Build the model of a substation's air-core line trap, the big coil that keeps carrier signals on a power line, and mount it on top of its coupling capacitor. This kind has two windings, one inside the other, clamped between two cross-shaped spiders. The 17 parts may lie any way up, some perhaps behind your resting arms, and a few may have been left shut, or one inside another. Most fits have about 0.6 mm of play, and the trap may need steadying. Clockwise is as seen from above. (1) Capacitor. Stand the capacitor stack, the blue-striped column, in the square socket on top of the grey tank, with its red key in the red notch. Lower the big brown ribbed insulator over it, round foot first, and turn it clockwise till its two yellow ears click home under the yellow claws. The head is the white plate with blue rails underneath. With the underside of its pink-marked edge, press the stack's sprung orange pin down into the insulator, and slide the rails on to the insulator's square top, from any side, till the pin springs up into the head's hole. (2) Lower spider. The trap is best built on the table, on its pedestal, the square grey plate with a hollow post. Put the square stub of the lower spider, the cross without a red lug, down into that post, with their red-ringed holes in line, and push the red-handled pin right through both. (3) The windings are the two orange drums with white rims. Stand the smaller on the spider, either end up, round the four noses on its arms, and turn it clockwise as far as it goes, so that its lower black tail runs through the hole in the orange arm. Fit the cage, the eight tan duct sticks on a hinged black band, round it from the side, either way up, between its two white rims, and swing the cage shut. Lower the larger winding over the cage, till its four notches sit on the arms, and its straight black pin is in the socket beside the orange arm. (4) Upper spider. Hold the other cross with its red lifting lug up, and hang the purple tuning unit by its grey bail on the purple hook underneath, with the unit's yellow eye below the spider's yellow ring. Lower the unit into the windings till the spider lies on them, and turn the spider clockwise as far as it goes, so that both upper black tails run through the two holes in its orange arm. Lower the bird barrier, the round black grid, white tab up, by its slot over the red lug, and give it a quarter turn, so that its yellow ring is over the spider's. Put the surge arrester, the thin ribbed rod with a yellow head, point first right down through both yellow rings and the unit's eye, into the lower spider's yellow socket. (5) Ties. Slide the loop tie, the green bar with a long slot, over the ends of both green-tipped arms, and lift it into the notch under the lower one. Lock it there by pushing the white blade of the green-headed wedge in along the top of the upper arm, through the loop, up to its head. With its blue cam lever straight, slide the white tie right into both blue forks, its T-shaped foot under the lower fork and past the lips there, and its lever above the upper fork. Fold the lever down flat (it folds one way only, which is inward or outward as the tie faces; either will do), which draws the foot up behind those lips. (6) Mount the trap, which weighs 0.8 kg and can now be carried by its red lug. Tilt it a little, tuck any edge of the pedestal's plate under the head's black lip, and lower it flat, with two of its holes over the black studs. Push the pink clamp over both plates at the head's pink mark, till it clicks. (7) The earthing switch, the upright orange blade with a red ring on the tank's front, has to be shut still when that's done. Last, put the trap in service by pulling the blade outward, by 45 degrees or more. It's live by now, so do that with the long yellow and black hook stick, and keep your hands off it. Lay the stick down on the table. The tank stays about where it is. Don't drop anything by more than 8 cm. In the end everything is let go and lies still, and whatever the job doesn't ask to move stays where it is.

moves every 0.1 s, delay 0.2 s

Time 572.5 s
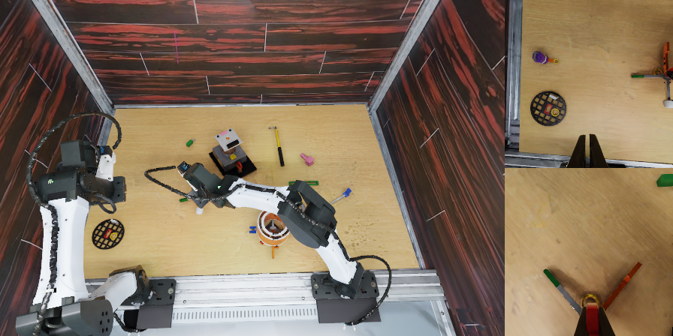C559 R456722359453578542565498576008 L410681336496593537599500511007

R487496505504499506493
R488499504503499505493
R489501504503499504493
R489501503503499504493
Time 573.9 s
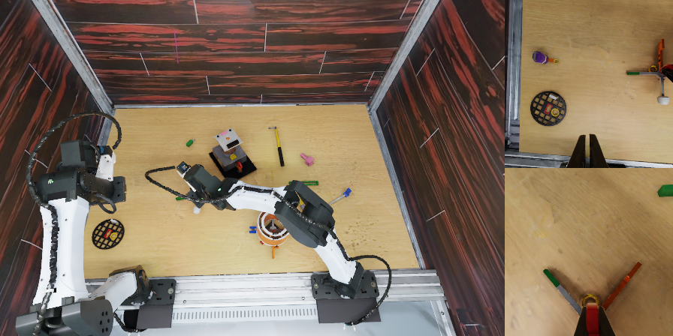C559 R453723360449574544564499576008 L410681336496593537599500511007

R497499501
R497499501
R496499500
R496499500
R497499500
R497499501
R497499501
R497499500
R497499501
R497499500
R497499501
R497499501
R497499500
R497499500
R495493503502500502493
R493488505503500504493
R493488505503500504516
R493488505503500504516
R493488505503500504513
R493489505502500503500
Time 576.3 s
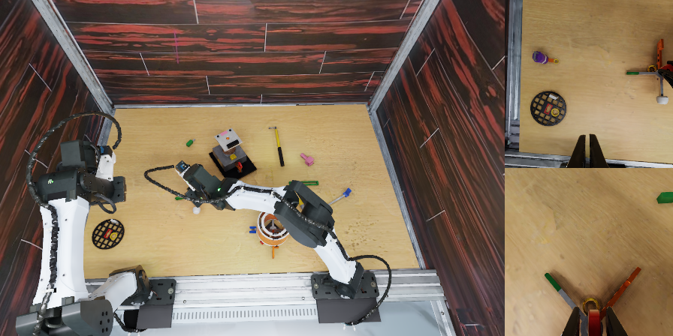C559 R452721361447572545564499577022 L410681336496593537599500511006

R510479492
R515471487
R511466489502501502500
R505465494503501503500
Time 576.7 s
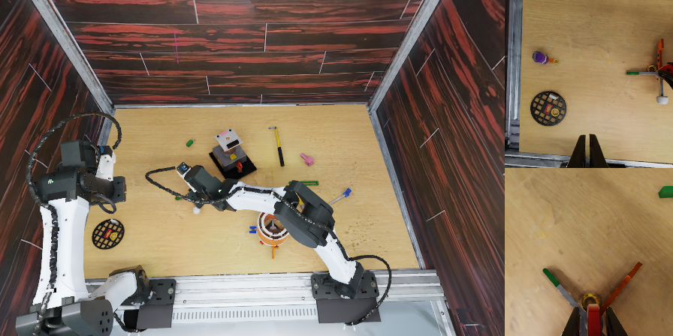C559 R454723360448573545564499577022 L410681336496593537599500511006

R503474498502501502500
R505484499
R505486500
R505485500
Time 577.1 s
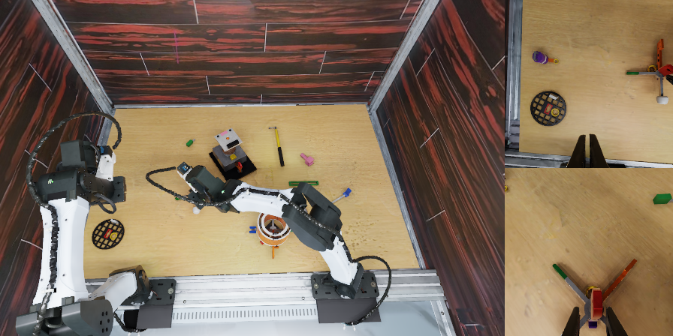C559 R454718358447572545564499577022 L410681336496593537599500511006

R505485501
R504485501
R504485501
R504485500
R504485501
R504485501
R504485500
R504485501
R504485501
R504485501
R504484501
R504485501
R504484501
R503484501
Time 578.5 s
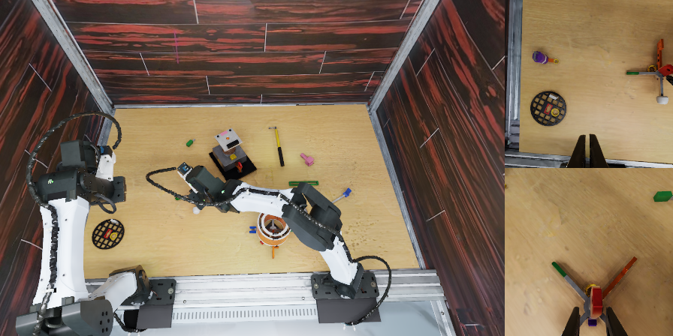C559 R455718358447572545564499577022 L410681336496593537599500511006

R503484501
R503484501501501502500
R503484501
R503484501
R503484501
R507480498
R512475495
R510479495
R508489497500501500500
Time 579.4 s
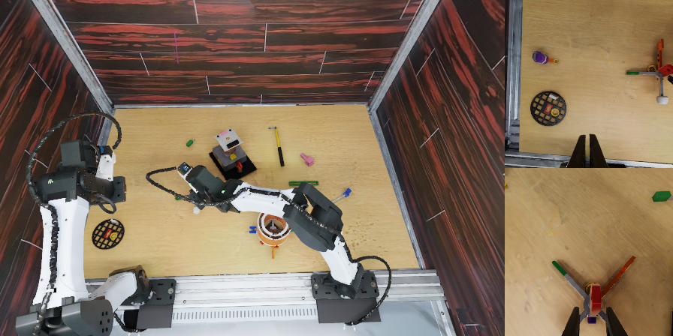C559 R455716357447572545564499577022 L410681336496593537599500511006

R505500498
R505507498499501497500
R505507499
R505507499
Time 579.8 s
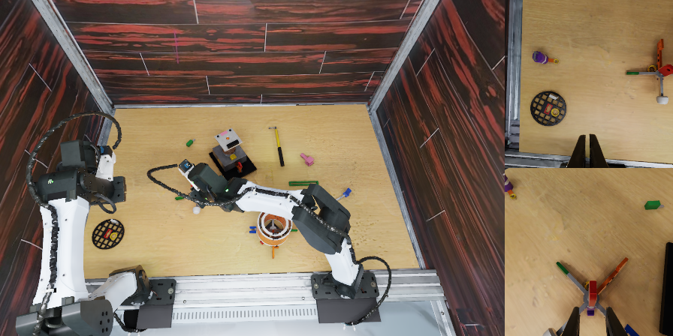C559 R457712357446571546564499577022 L410681336496593537599500511006

R504507499
R504507499
R504506499
R504506499
R504506499
R504506499
R504506499
R503505499
R502503500
R501502500
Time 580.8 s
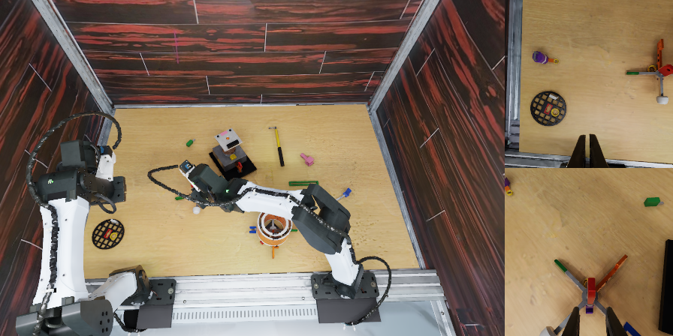C559 R457713356447571546564498577022 L410681336496593537599500511006

R501502500
R500502500
R500502500
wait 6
R508491505499502500500 L498500502498497501540
R516482509499503500500 L496499504497493502540
R527476515499505500500 L493502507496488502522
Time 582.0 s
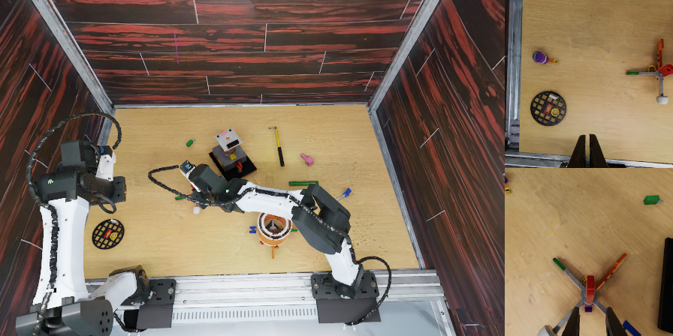C559 R458713356448572546564498577022 L410681336496593537599500511016

R534468520499506500500 L490504509496485503500
R538464522500507501500 L488506509496483503500
R540469519499506500500 L487506511497482504500
R541475515498505499500 L487506512498482505500
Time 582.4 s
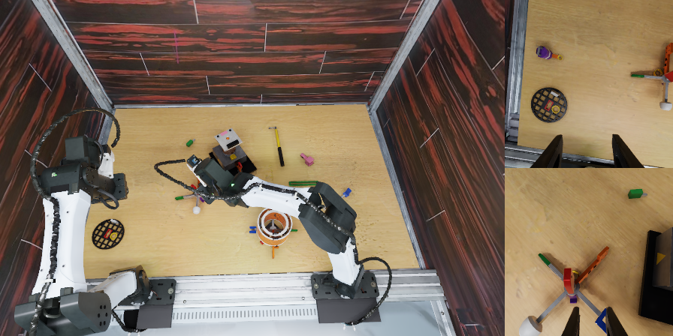C559 R465710361452574547568497573022 L409683338492594532598501520046

R542480513497505498500 L487506514499481506500
R531487506497502498500 L489503512500485505500
R531487504497502498500 L488503512501485506500
R534487504497502498500 L488504512501484506500
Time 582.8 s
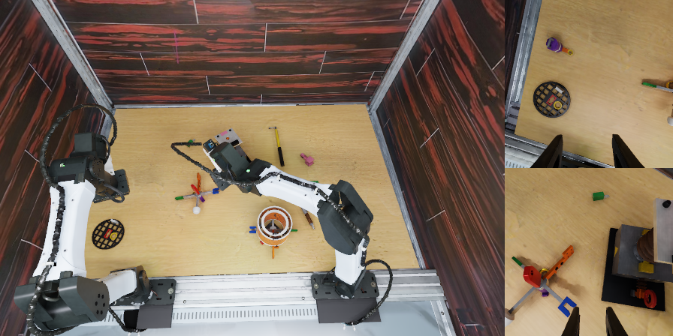C559 R478702368458575551575497566022 L406687340485596526594505535046

R541485506497504498500 L487506513501483507500
R533485505498503499500 L489505511501486506500
R533486503498503500500 L489506511501486507500
R534488500497503499500 L489507511501485508500
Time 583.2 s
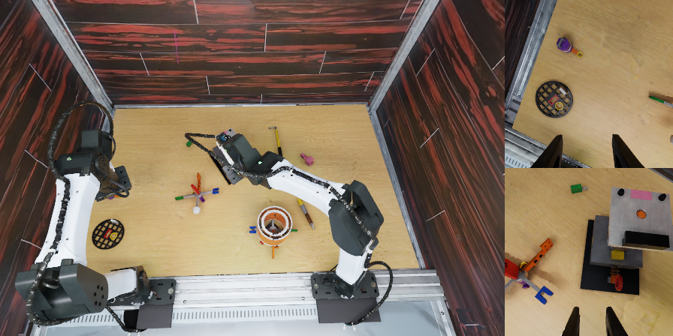C559 R488700372463577552579496562022 L403689342479595522588509547046

R541488501496504499500 L488510511501483508500
R532488502497503499500 L489508509501486507500
R533488500498503500500 L489508508501486508500
R535489496497503499500 L489510507501485508500
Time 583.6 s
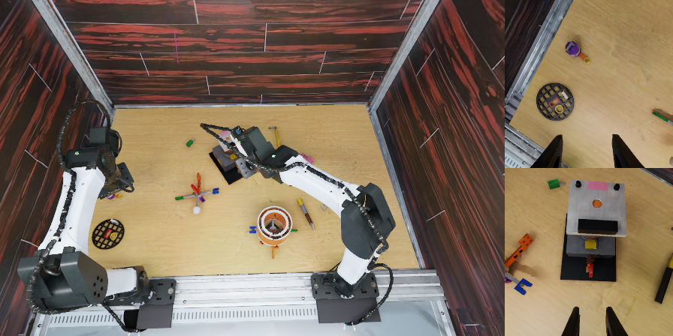C559 R499697375468579553583495556022 L401691345472594519581512558046

R542488496496504499500 L488514508500484509500
R533488497497503500500 L489512506500487508500
R533490495497503500500 L489512505501486509500
R534493492496503500500 L489513504501485510500
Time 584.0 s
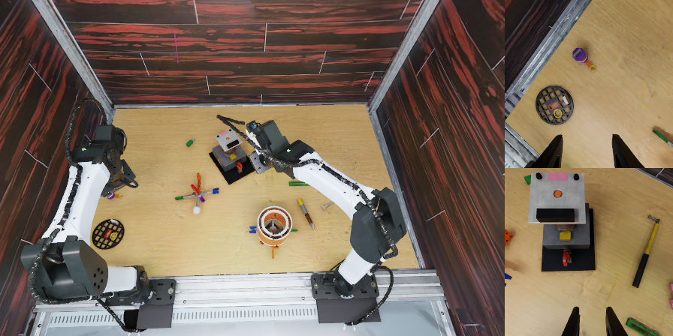C559 R511694376474580553586495551022 L399694348465592517572515567046

R541493491495505499500 L489515505501484511500
R533492493496504500500 L490513503500487509500
R532491490496503500500 L490512503501487510500
R534493487496503500500 L489512503503486511500
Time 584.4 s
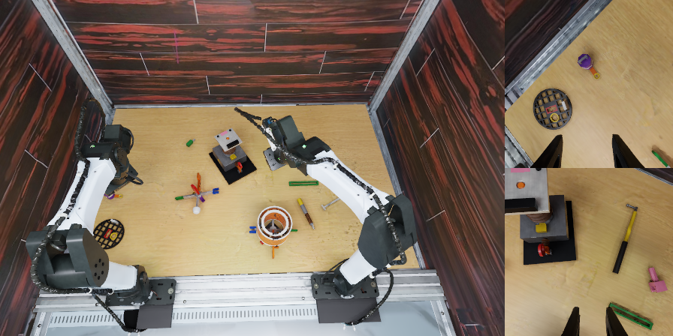C559 R522692377479582553590495544022 L397697350458590513563518576046

R541493485495505500500 L489514504503485512500
R532494487496504500500 L490513501501488510500
R530494485496504500500 L490511502502488511500
R531496482495504500500 L489511502503487512500
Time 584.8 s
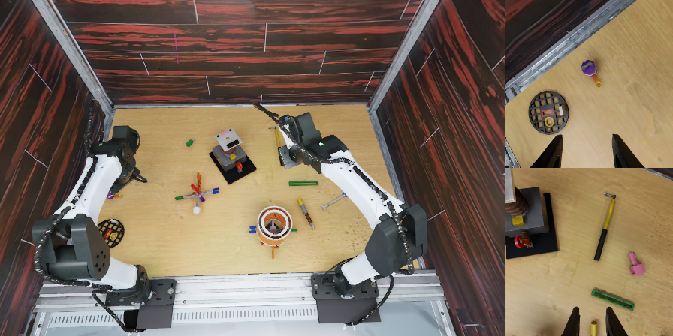C559 R534689375484584552593495537022 L396700352451587511552519583047

R539496479494506500500 L489514502504486513500
R531496483495504501500 L490512500502489511500
R528496480495504501500 L491510500503489512500
R529498477494504501500 L490509501505489513500
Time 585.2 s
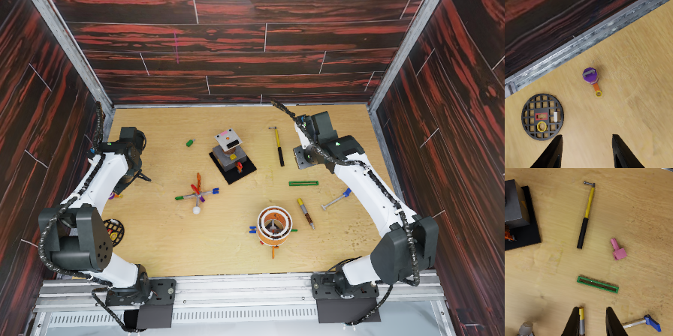C559 R546687373489585551595495530022 L394704354444583509541518589047

R536498473494506501500 L490512502505488514500
R527498478495504501500 L491511499503490512500
R524498475495504502500 L491510500504490513500
R524499472494504502500 L491509499505490514500
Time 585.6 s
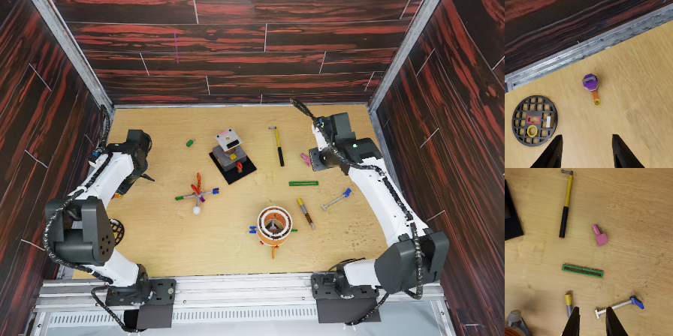C559 R557685368494587549598495521022 L393707356438578508531515594047

R531500467493506502500 L490512500506489515500
R523499473494505502500 L491509498504491513500
R519500471494504503500 L490509498505491513500
R518502468493505503500 L491508498506492514500
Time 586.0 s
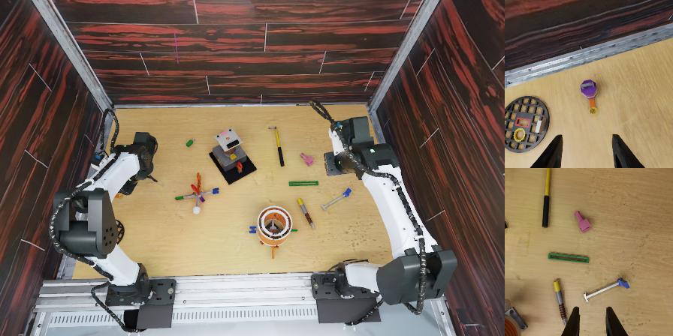C559 R567683362498588547599496513022 L392710357431572507521511597047

R522502466493506503500 L491510498506492514500
R516500471495504503500 L492508497503493512500
R510501474495503503500 L490506497503494512500
R506503477495502504500 L489505496503495511500
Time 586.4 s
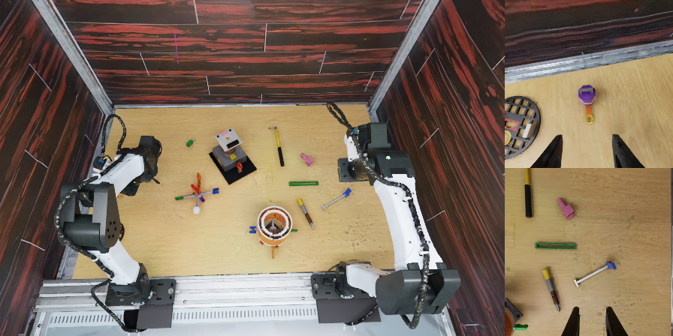C559 R575682355502590544600496504022 L390713358426567506513505599047

R506503478494502504500 L488506495502496511500
R504503480495502504500 L489506495500496510500
R502502482496501503500 L490505495499497509500
R500502486497500503500 L491504494498497508500
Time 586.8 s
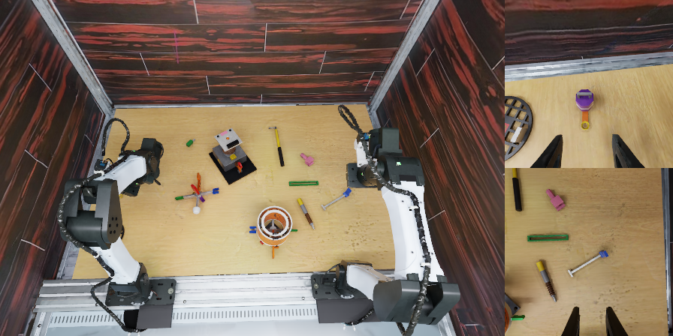C559 R579682349503591541600497499022 L389715359422562507508499600047

R499501487497499503500 L489504493497498508500
R499501487497500503500 L487505492496498507500
R499501487497500503500 L486507492495499506500
R500499487497500504500 L486507492495499506500
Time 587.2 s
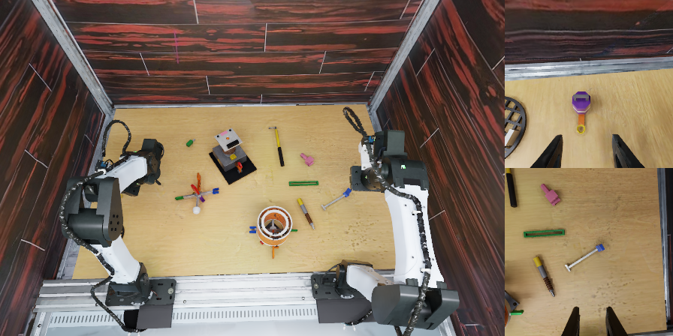C559 R581681346504592540600497496022 L388716360421561507506496600047

R499499489498500503500 L489506493494500506500
R497500492498499503500 L492504492494501506500
R495499495499498503500 L494503492493501506500
R495499496499498503500 L494502491493500506500
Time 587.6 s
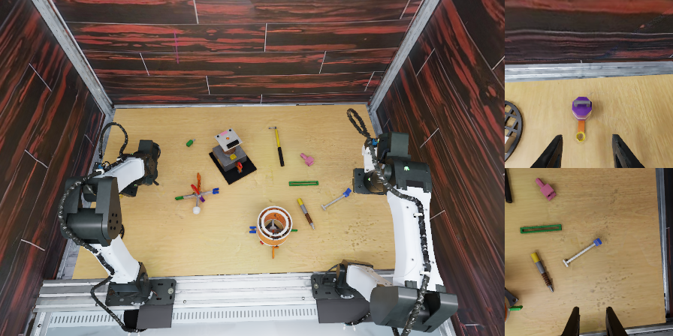C559 R582681344504592538600498494022 L385717360421560507505495600047

R495499496499498503500 L494501492493500506500
R496499497500498503500 L494501492493500506500
R496499497500498503500 L494501492493500506500
R496499497500498503500 L494501492494500506500
R496499497500498503500 L494501492493500506500
R496499497500498503500 L495501492494500505500
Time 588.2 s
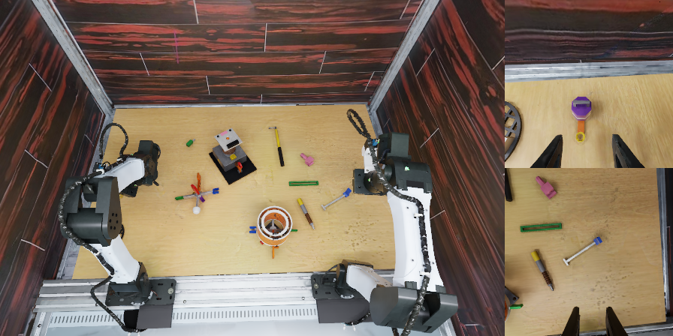C559 R582681344504593538600498494022 L385718360420560507505495600047

R496499497500498503500 L496500492495500504500
R495499497500498503500 L496500492495500504500
R495499497500498503500 L496501492495500504500
R496499497 L496501492495500504500
R496499497500498502500 L496501492495500504500
R496499497 L496501493495500504500
R496499497 L496500493495500504500
R496499497 L496501493495500503500
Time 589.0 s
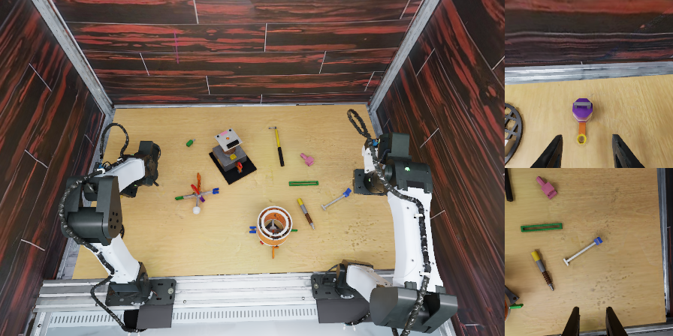C559 R582681343504592538600498495022 L385718360419559507506496600047

R496500497 L497501494496500503500
R496500498 L497501494496500503500
R496500498 L498501494496500503500
R497501498 L498501494496500502500
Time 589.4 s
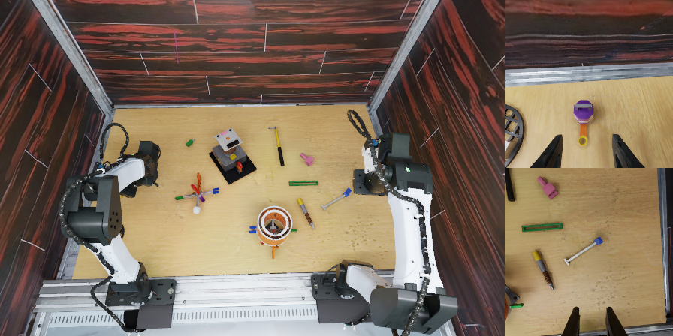C559 R582681343503592538600498495022 L384718360419558506506497600047

R497501498 L498502494496500502500
R497501499 L498502494496500502500
R497501499 L498502494496500502500
R498501499 L498501494496500502500
R498501499 L498502494496500502500
R498501499 L498501495496500502500
R497501499 L498501495497500502500
R497501499 L498501496497500502500
R498501499 L498501496497500502500
R498501499 L499501497497500501500
R498501499 L499501496497500501500
R497501499 L499501497497500501500
R498501499 L499500497
R498501499 L499501497
R498501499 L499500497
R498501499 L499500497
R497501499 L499500497
R498501499 L499500497
R499501499 L499500497
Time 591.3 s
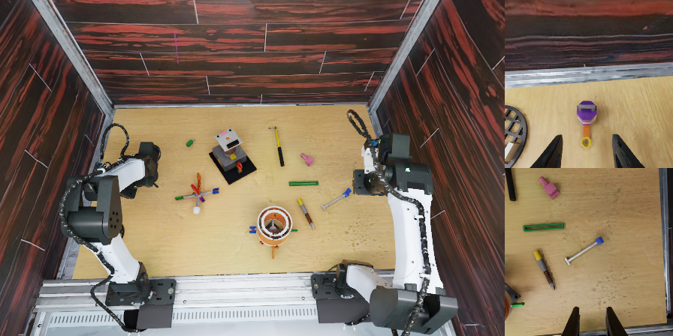C559 R582681343503592538600499496022 L384718359418557505506499600047

L499500498
hold
hold
hold
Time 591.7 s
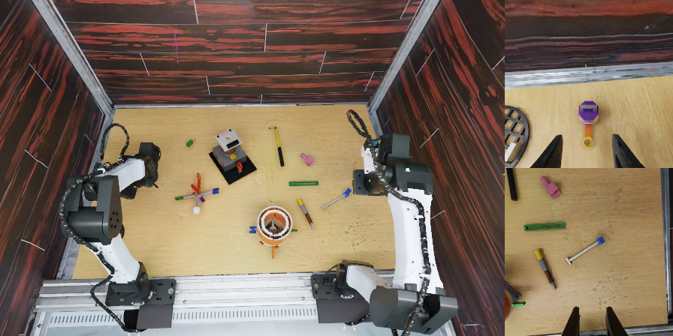C559 R581681343502592538600499496022 L384718358418557505506500600047

hold
L491505501500500501500
L485509502501501501500
L485510503
L487510505
